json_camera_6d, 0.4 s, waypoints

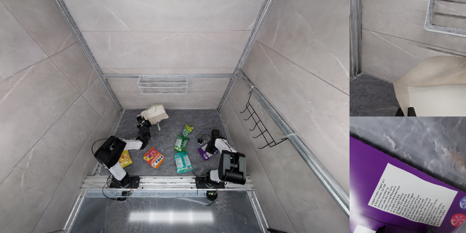R 296 283 899, 2 50 86, 51 -75 42, 34. L -268 12 877, -34 -76 56, 93 -36 8, 3. Camera 906, 0 -64 -77
{"right": {"position": [0.296, 0.283, 0.899], "rotation": [-0.857, -0.436, 0.275, 0.515, -0.747, 0.421], "gripper": 0.034}, "left": {"position": [-0.268, 0.012, 0.877], "rotation": [-0.135, -0.546, -0.827, 0.929, -0.359, 0.085], "gripper": 0.003}}

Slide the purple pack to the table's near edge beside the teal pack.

{"right": {"position": [0.307, 0.321, 0.873], "rotation": [-0.800, -0.478, 0.363, 0.598, -0.680, 0.423], "gripper": 0.034}, "left": {"position": [-0.268, 0.013, 0.877], "rotation": [-0.135, -0.547, -0.826, 0.930, -0.359, 0.086], "gripper": 0.000}}
